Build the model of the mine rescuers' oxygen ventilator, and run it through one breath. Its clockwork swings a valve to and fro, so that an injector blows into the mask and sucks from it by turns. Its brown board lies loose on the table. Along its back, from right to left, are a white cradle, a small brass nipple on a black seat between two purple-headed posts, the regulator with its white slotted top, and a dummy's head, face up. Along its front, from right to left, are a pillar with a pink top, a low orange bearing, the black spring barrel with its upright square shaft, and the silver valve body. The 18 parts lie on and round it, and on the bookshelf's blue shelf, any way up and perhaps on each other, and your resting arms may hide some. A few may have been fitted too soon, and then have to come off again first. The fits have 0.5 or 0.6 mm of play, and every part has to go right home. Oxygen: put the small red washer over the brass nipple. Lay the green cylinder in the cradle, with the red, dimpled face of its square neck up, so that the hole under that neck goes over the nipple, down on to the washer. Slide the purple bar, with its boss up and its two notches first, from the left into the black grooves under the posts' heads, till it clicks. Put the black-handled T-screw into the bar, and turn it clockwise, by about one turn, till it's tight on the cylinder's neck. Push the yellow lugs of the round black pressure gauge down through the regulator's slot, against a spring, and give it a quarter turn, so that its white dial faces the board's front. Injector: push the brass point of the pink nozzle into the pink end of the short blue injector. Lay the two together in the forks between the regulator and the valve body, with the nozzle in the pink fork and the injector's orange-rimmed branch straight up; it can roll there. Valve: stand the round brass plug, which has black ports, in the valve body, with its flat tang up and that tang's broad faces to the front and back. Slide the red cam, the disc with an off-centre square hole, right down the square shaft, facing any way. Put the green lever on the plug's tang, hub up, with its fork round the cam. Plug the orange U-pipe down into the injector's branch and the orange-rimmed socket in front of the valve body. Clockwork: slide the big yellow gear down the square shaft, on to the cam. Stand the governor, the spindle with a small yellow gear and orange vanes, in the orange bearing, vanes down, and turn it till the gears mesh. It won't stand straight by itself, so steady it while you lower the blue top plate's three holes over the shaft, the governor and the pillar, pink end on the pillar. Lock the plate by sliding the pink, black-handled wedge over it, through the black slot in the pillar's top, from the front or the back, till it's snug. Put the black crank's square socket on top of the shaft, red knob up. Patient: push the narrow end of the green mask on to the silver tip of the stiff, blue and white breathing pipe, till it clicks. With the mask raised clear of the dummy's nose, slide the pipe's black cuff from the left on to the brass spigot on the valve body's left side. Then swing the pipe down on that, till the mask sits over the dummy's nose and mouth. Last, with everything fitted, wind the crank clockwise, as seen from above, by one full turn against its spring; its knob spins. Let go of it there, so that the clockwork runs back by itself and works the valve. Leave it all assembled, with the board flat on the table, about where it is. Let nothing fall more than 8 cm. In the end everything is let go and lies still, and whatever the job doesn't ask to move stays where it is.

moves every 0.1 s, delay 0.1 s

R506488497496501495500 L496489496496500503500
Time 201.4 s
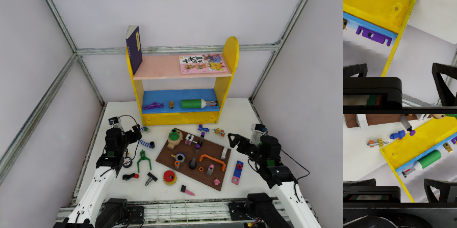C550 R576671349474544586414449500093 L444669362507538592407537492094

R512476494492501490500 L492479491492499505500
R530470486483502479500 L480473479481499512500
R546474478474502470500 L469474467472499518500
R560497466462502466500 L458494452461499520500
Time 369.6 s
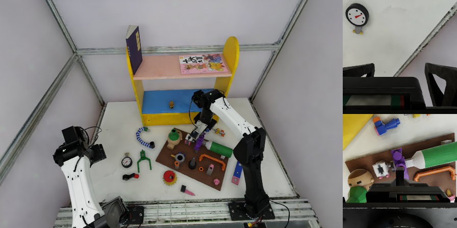C550 R538684366498600500578502437014 L408671321478591534413497451073

R502503498
R502503498
R502503498
R502503498
R502503498
R503506498
R503509498498499499490
R503508499
R501505502
R500504503501498502490
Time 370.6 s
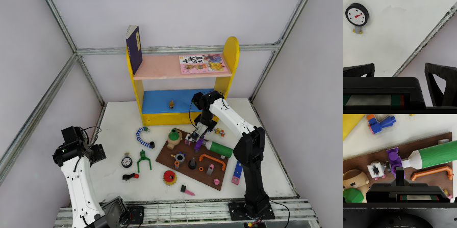C550 R539687365500600496578498438014 L408671321478591534413497451073

R500503503502498502490
R499499503502499502490
R499496501
R499494500
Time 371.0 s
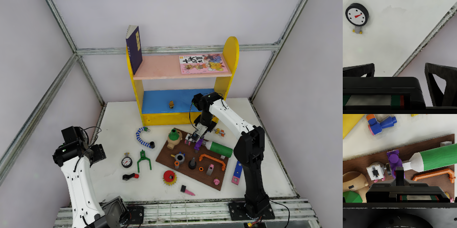C550 R540690366500600496579498439014 L408671321478591534413497451073

R499494500
R499494499
R499494499
R499494500
R499494500
R499494500
R499494500
R499493499
R499494500
R499494500
R499494500
R499494500
R499494499
R499494500
R499494500
R499494499
R499494500
R499494500
R499494500
R499494499
R499494500
R499494500
R499494500
R499494500
R499494500
R499494500
R499494499
R499495500
R499497500
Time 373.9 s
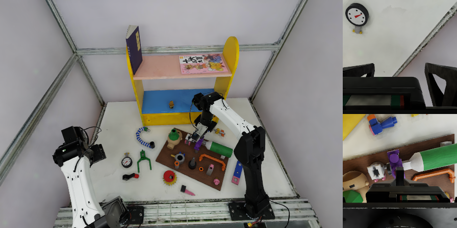C550 R540688366499600498579499439014 L408671321478591534413497451073

R498501500501500502490
R497503501502500503490
R497503501502500503490
R497504501
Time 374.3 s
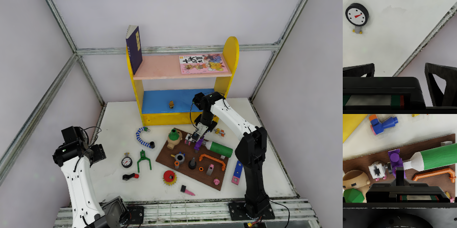C550 R539688365497600499579502439014 L408671321478591534413497451073

R497505502
R498506501
R499505501
R499505500
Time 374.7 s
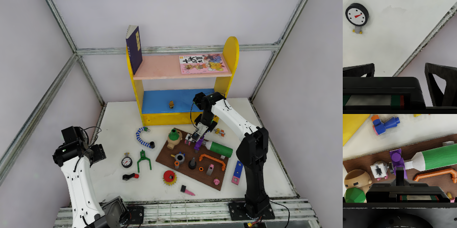C550 R539688366496600500579503439014 L408671321478591534413497451073

R499505500
R499505500
R499505500
R499505500
R499505500
R499505500
R499503501
R499502501
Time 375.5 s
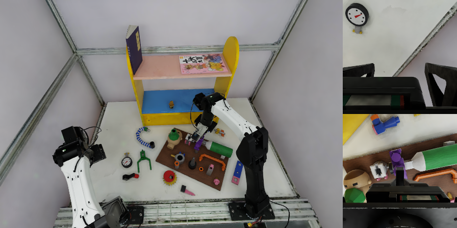C550 R539689366496600500579503439014 L408671321478591534413497451073

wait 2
R500502501
R500503501500499499490
R500505501
R500507501
R500510500
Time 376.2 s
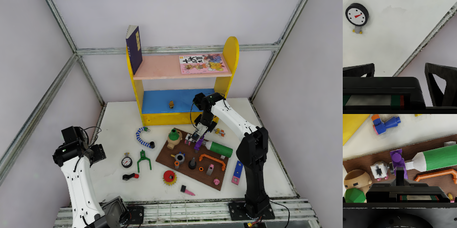C550 R539689366496600500579503439014 L408671321478591534413497451073

R500511500
R500509501
R499508501
R499510501
